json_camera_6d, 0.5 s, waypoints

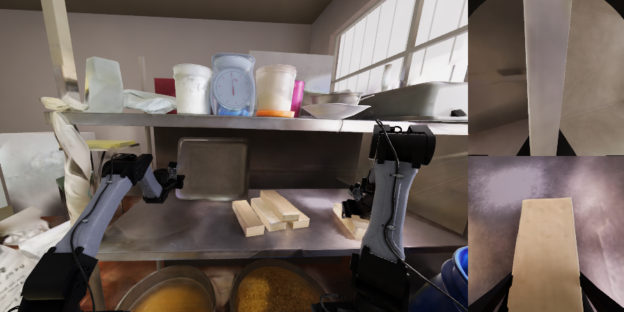R 525 269 695, 8 68 73, 97 10 -20, 76. L -302 122 929, 29 -24 93, 96 7 -28, 5. Camera 424, 2 -98 -19
{"right": {"position": [0.525, 0.269, 0.695], "rotation": [0.208, -0.728, 0.654, 0.975, 0.100, -0.200], "gripper": 0.076}, "left": {"position": [-0.302, 0.122, 0.929], "rotation": [-0.006, -0.968, -0.253, 0.958, 0.067, -0.278], "gripper": 0.005}}

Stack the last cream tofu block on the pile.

{"right": {"position": [0.464, 0.184, 0.688], "rotation": [0.114, -0.817, 0.565, 0.991, 0.053, -0.124], "gripper": 0.073}, "left": {"position": [-0.302, 0.117, 0.927], "rotation": [-0.004, -0.961, -0.278, 0.958, 0.076, -0.277], "gripper": 0.000}}
